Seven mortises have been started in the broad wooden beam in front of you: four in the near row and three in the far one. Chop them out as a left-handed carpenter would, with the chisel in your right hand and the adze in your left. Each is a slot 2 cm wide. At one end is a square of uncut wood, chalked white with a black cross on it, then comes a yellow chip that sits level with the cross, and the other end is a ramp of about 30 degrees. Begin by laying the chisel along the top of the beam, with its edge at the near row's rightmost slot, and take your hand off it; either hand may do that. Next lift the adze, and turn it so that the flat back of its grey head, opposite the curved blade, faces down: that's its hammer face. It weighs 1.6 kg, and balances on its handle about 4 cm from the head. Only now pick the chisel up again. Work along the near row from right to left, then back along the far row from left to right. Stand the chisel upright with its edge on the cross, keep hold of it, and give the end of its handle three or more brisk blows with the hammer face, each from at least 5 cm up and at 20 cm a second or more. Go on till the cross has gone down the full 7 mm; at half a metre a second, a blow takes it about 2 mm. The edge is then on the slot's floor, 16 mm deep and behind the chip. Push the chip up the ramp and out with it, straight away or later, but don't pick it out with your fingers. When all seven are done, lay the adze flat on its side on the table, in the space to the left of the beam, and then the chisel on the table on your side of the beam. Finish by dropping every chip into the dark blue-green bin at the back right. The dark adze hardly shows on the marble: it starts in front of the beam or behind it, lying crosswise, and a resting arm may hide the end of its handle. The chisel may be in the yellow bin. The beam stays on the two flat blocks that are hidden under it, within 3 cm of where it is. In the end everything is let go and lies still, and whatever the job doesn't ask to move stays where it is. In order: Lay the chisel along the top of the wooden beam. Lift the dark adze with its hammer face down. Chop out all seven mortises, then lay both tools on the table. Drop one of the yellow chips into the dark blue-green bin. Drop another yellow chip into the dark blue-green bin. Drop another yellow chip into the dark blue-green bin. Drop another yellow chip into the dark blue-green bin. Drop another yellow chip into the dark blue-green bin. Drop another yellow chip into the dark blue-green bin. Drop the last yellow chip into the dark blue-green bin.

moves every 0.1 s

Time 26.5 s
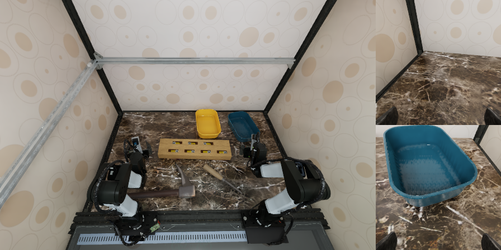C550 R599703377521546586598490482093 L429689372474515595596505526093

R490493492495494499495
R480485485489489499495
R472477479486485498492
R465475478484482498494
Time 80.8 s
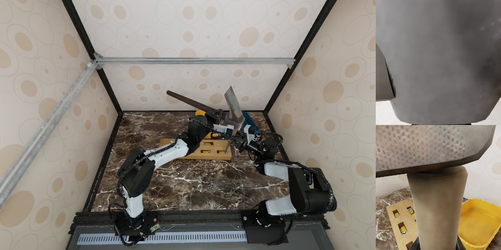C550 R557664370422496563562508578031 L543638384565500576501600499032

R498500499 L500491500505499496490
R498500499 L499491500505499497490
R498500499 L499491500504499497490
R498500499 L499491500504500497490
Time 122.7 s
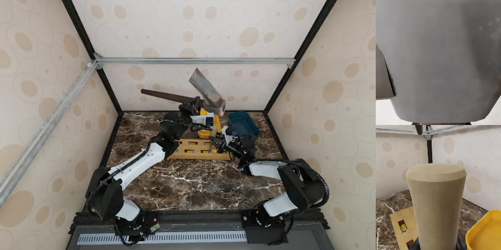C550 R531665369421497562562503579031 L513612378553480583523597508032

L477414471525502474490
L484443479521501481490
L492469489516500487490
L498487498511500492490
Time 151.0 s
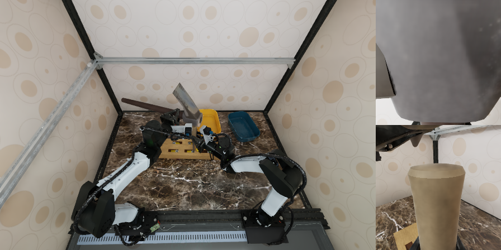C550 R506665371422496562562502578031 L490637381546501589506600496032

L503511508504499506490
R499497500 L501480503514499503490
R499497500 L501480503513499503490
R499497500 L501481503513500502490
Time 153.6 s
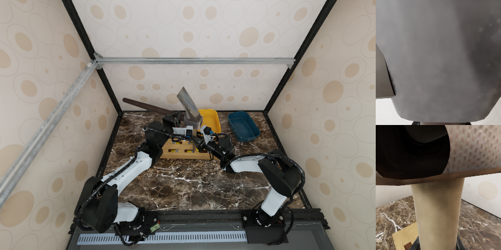C550 R506665371423496563563503577031 L491639382547501588500600499032

R499502499501499499490 L500485499506500497490
R499502499 L500485498506500497490
R500502499 L500485499506500497490
R500502500 L499485499506500497490
L499485499506500497490
R500502500 L499485499506500497490
L500485498506500497490
L500485498506500497490
L500485499506500497490
L499485499506500497490
L499485499506500497490
L499485499506500497490
L499485499506500497490
L500485499506500497490
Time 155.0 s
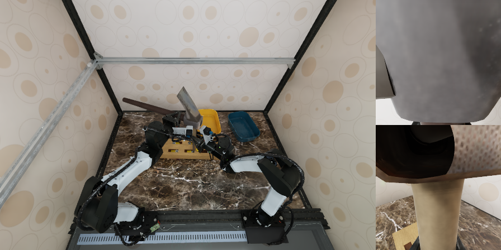C550 R506665371422495562562502578031 L491639382546501589500600499032

L500485498506500497490
L500485499506500497490
L499485499506500497490
L499485499506500497490
L499485499506500497490
L499485499506500497490
L500485499506500497490
L497453494513501490490
L489384475528503474490
L489385476528503474490
R502502502 L490388475528503475490
R503503503496503501490 L489395474528503476490
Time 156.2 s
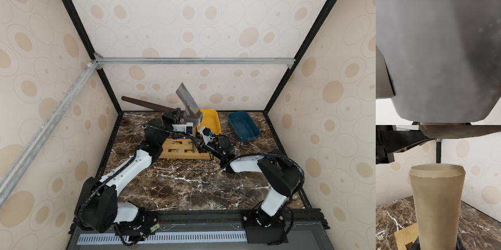C550 R505665370420494560560499580031 L491634383545499589503600500032

R503503504496503501490 L477338445542507463490
R503504504496503501490 L477343444541507464490
R502503503496503501490 L478346445541507465490
R502503502497502500490 L477361445540506469490
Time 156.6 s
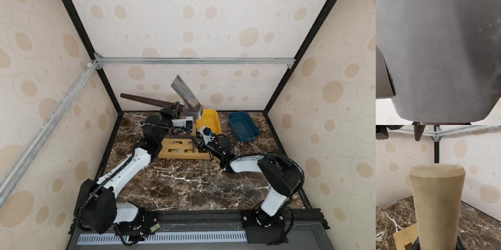C550 R505665371421494562562500579031 L490622382544488589513599507032

R501503501 L478380447536506473490
R500503500 L480395451532506476490
R500503500 L482403453530506478490
R499502499 L483407455529505480490
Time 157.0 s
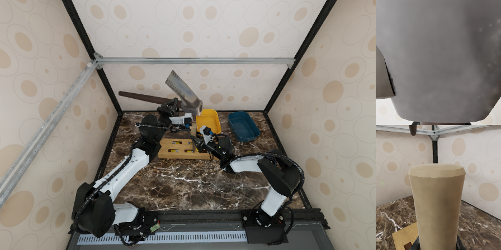C550 R506665371422495562562502578031 L489614380544480588520597512032

L477384442536506475490
L479396447534505478490
L482415456530504482490
L487441468525502486490
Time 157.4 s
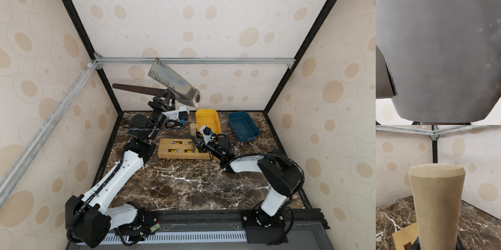C550 R506665371422495563563502578031 L485592370542459581534590527032

L492466481519501491490
L497484492513501494490
L500495497509501496490
L500496498508501497490
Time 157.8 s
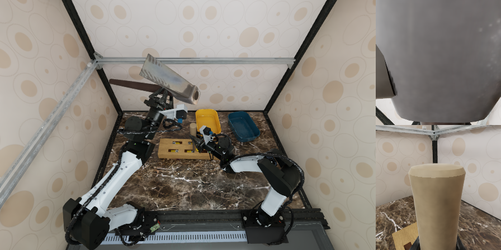C550 R506665371422495562563501578031 L484587367541452578538586533032

L500496498508500497490
L498494496509500496490
L496490493509500496490
L493484489511499495490
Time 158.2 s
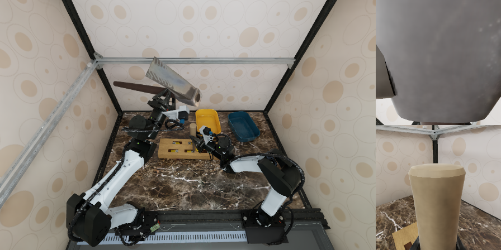C550 R505665371422495562562501578031 L486593371543457580536589528032

L492475484513499494490
L491468480515499493490
L490466480516499493490
L489466480516499493490
L497495496508498500490
L511562524493495515490
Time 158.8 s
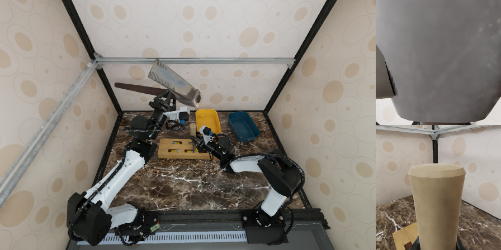C550 R505665371422495562562501578031 L486595371543459580535590527032

L520631542478493531490
L518619538479494528490
L515617532478496527490
L506561515490498516490
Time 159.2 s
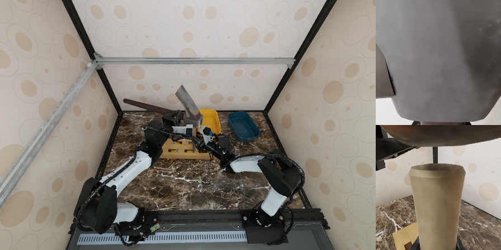C550 R505666371422496563563502578031 L491639382547503588505600494032

L499498501507499504490
R500498500 L499479498514499504490
R501498500 L499480498513499503490
R501498500 L498480498512499502490
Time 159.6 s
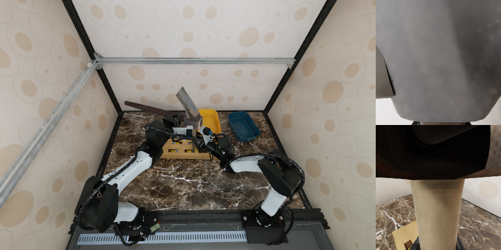C550 R505666371422497563563502578031 L491641382547504588503600493032

R500498500 L498481499512499502490
R500498500 L498481498511499501490
R501498500 L499482498510499500490
R501498500 L498483498509499499490
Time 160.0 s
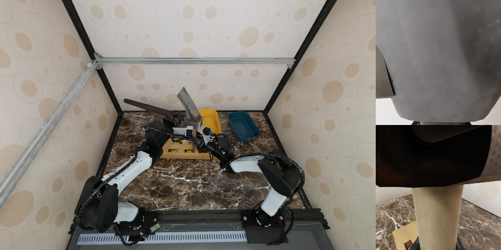C550 R505666371422497563563502578031 L491640382547503588500600496032

R500498500 L498484499508499498490
R501498500 L498485499507499498490
R501498500 L499485499507500497490
R501498500 L498485499507500497490
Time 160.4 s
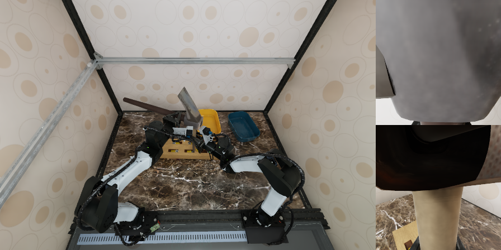C550 R505666371422497562562502578031 L491639382547502588499600498032

R501498500 L499486499507500496490
R501498500 L499485499507500496490
R501498500 L500485499506500496490
R501498500 L499485499506500497490
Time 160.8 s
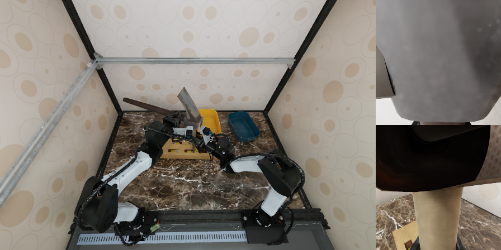C550 R505666371422497562562501578031 L491639382547502588499600499032

R501498500 L500486499506500497490
R501498500 L499486499506500497490
R501498500 L500485499506500497490
R501498500 L500485499506500497490
L500485499506500497490
L499486500506500497490
L499485500506500497490
L499485499506500497490
L499486499506500497490
L497454495513500490490
L489386478527502474490
L489387478527502474490
L489389478527502475490
L490390479528502476490
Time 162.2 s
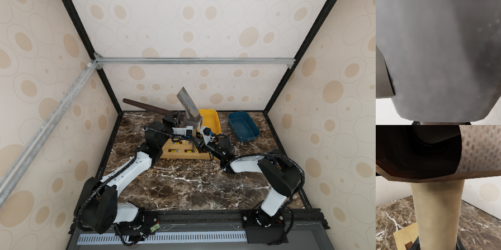C550 R505665370422495562562501579031 L491639381546502589501600498032

R500502501 L491391479528502477490
R500502501 L491392479528503477490
R500502501 L492392479528503477490
R500502501 L492393479528503478490
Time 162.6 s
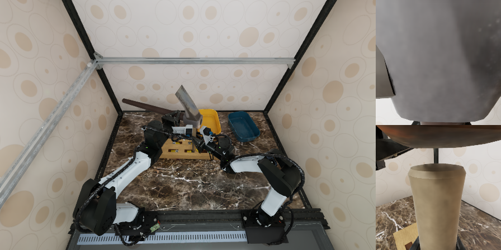C550 R505665370422495562562501579031 L490635381546500589504600498032

R499502501 L480336454543505464490
R499502501 L481350457541505467490
R500502501 L482374461537504473490
R500502501 L479382453539504474490
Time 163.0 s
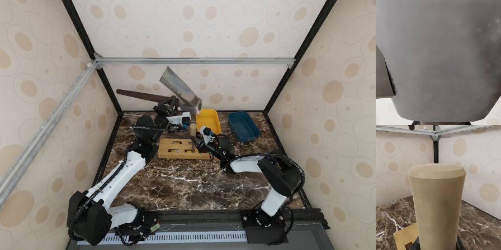C550 R505665370422495562562501579031 L487605374544472585525595518032

R500502501 L485418465530503481490
R499502501 L491446478522503486490
R500502501 L496468488516502491490
L499481495513501494490
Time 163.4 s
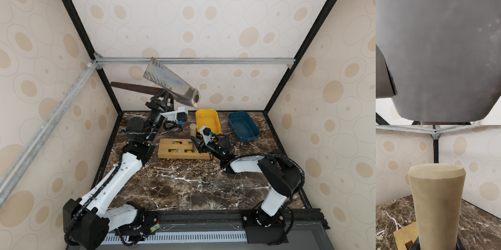C550 R505666370422496562562501579031 L484591368542456580536589530032

L500486498511501495490
L500486498511501495490
L500485497511501495490
L500484496511500495490
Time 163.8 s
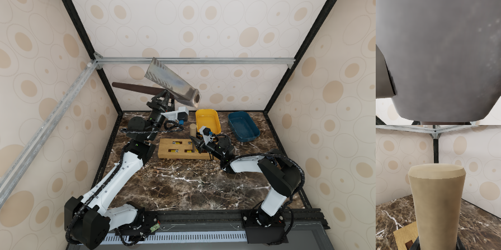C550 R505666370422496562562501579031 L485593370543458580535589528032

L497480492512500495490
L494474487514500494490
L491468482516500493490
L491466479516500493490
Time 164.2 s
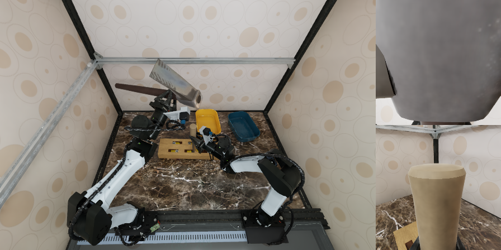C550 R505666370422496562562501579031 L486596372544461581534591525032

L491466479516500493490
R497498500 L490466480516500493490
R494497500500499501490 L490466480516500493490
R492497500 L490466480516500493490
R492499499 L490466480516499493490
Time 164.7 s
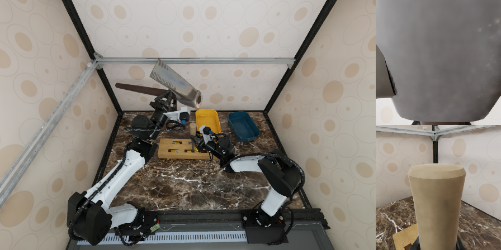C550 R505664371422494562562502578031 L487596372544461581534591525032

R493503498 L490466480516499492490
R494506498 L490466480516499492490
R495506498 L490466480516499493490
R495506498 L490466480516499493490
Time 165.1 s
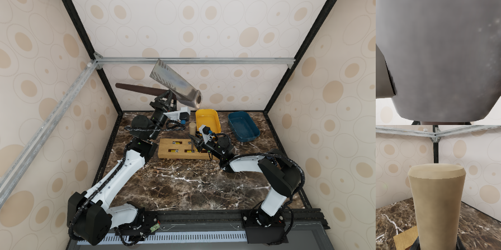C550 R504663371422494562562502579031 L487596372544461581534591525032

R496506499 L490466480516500493490
R497506500 L490467480516500492490
R499504500 L490467480516500492490
L491467481516500492490
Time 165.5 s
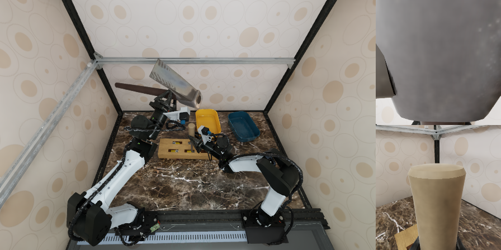C550 R503665371421495561561502579031 L486596372544461581534591526032

L491468482515500493490
L492469483515500493490
L492470483515500493490
L492470483515500493490
R496500500501499500490 L487469482516501495490
R493501500 L483469482517502498490
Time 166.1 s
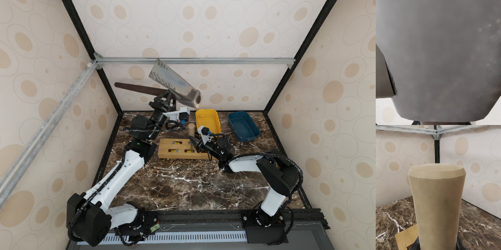C550 R503665371421495561561502579031 L486595371544460580534590526032

R489502500501498500490 L479468481518503500490
R488503500500497500490 L479469479519504502490
R488501500 L483471478518505503490
R489499500501498500490 L487473478518506504490
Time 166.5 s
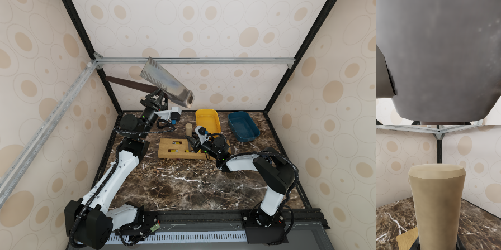C550 R500666371420495560560502580031 L479593371547458578529590531032

R488498498501497501490 L489476480517507505490
R488498497501497501490 L489477481516507505490
R489497497501497501490 L488478483516506505490
R489495496502497501490 L487476482516506504490
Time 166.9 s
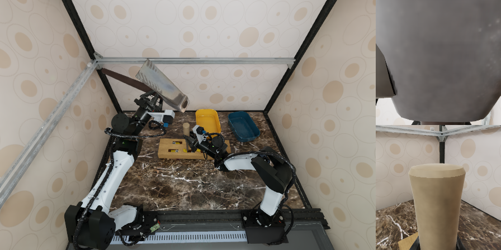C550 R497664371419494558559502581031 L475593369555460573523592533032

R488494496502497501490 L486473482517506504490
R489494496502497501490 L486471481518505504490
R489494497502497501490 L490469482517503501490
R490495497502497501490 L494469485516502499490
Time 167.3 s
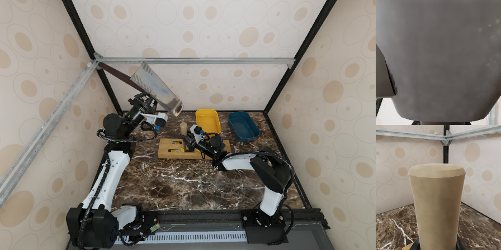C550 R493662370418491556556501583031 L471593368562462569518592534032

R494489496502498502490 L497470487514501496490
R499484495503498503490 L496471490513499495490
R503478494504499504490 L494472493512498494490
R506470493505499505490 L492473496511496494490
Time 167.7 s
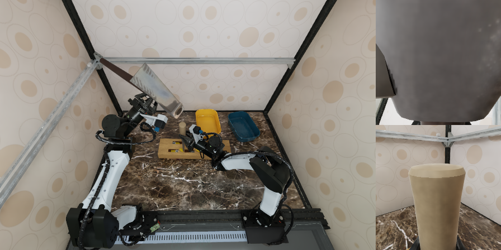C550 R491661369417490555556501583031 L472592366566461564518591537032

R495472495504501504490 L491475497510496494490
R487476497503503503490 L492479498510496495490
R483482499502504502490 L492484499509496495490
R484492502501505501490 L493489501507496496490
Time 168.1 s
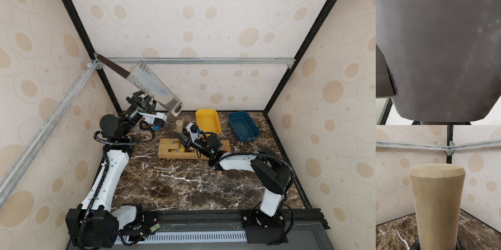C550 R487654367418486555556501583031 L472587364565457563520589541032

R488504507499506499490 L495492501506496497490
R490512509498506497490 L496493499506497498490
R492513508498505496490 L498491495507498499490
R494508506499504497490 L499490491507500500490
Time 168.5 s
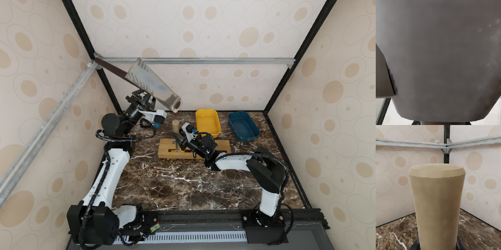C550 R483656369420487559559502580031 L470588368560456566521589540032

R496506504500503498490 L501490488508501501490
R498507503 L502490488508501501490
R498510503 L503490488508502501490
R498509502 L502490488508502501490
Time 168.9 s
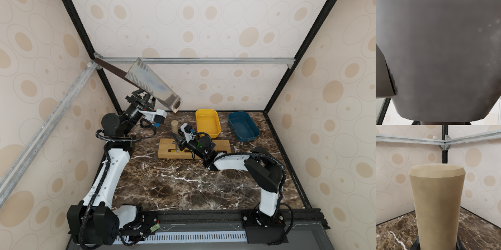C550 R482658369421489561561502579031 L470588368560456567521589540032

R499504501 L501490488508501501490
L502490488508501501490
R501495500503501501490 L503490488508502501490
R501495500503501501490 L502490488508501501490
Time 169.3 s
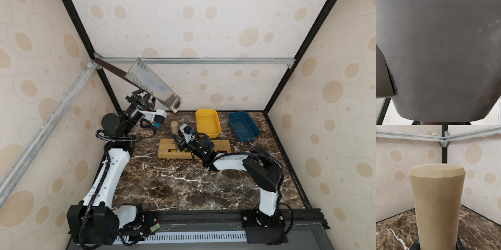C550 R482660370421491561561502579031 L470588368560456566521589540032

R501495500503500501490 L501490489508501501490
R501495500 L501490489508501501490
R500496500 L500489489508500500490
L501489489508500500490
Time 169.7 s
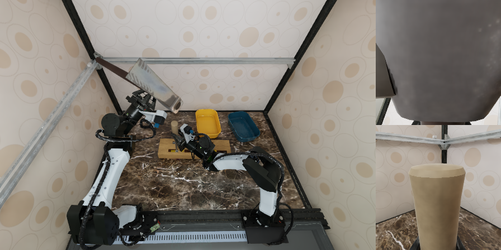C550 R482659370422489561561501579031 L470588367562456566521589540032

L500489490508500500490
L499489490508499500490
L499489490507500499490
L499489490507500499490
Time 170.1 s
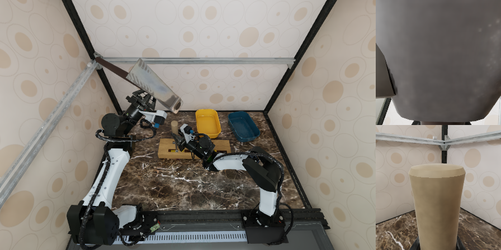C550 R482659370422488561561501579031 L470588367562456566520589540032

L499489490507500499490
L499489490507500499490
L499489490507500499490
R500503501 L499489491507500499490
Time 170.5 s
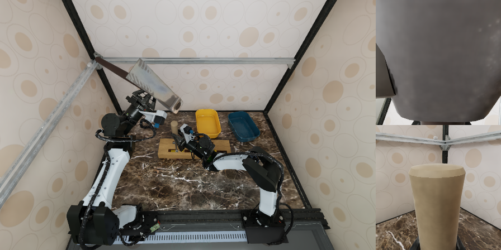C550 R482658370421488560561501579031 L470588367562456565520589540032

R500507502499501499490 L499489491507500499490
R500507502 L499490492507500499490
R500508502 L499490492507500499490
R500507502499501499490 L499490492507500499490
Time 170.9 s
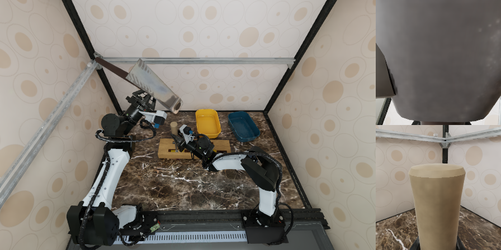C550 R481661370421490561561501579031 L470588367562456566520589540032

R500506502 L499489492507500499490
R500507502499501499490 L499488491507500499490
R500507502499501499490 L499487491508500499490
R500506502 L499488491508500500490
